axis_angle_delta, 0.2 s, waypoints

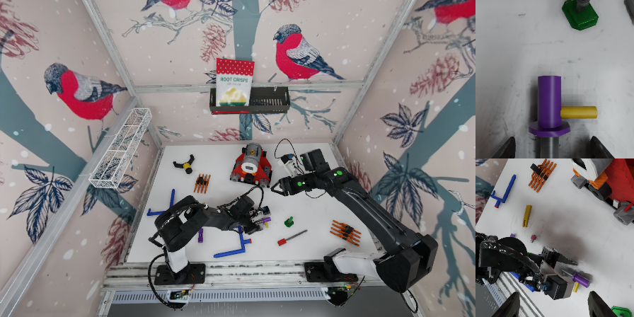R 260 -98 249, 25 67 -70, 50 -71 -50, 56. L 209 -32 15, 14 -64 -75, -98 -22 1, 60. Camera -124 54 897, 64 1 -77, -1 -100 -2

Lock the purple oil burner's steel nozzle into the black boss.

right gripper: 5.6
left position: 0.2 -0.1 0.1; rotation: -0.35 -0.83 0.43 0.6; gripper: 6.0
